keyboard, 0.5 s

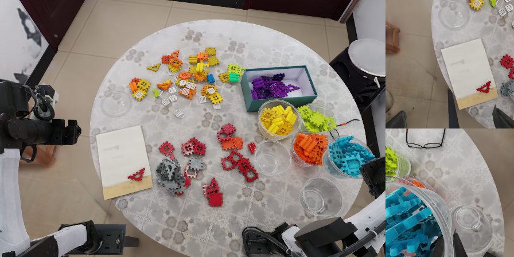R 531 692 193, 19 92 33, 39 24 -89, 8. L -354 613 292, 2 89 45, 100 -2 -2, 92. Camera 927, 2 90 44, 100 -2 0

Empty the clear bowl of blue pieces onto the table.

R> a56 w26 q11 x8
